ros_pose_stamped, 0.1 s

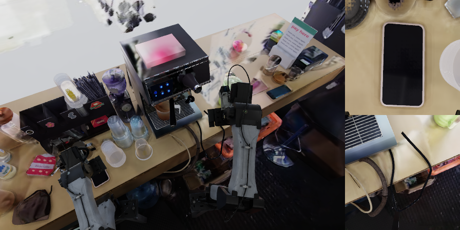R 271 -271 325, 50 0 -87, 1 -100 1, 92. L 163 322 128, 34 20 -92, 51 -86 0, 92. Camera -105 -42 959, 54 -4 -84, -9 -100 -1
right_pose: {position: {x: 0.2710, y: -0.2713, z: 0.3251}, orientation: {x: 0.966, y: 0.007, z: 0.259, w: 0.004}}
right_gripper: {position: 0.0922}
left_pose: {position: {x: 0.1629, y: 0.3223, z: 0.1283}, orientation: {x: -0.944, y: -0.259, z: -0.195, w: 0.055}}
left_gripper: {position: 0.0922}

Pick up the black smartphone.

left_pose: {position: {x: 0.1687, y: 0.3259, z: 0.1165}, orientation: {x: -0.945, y: -0.258, z: -0.195, w: 0.055}}
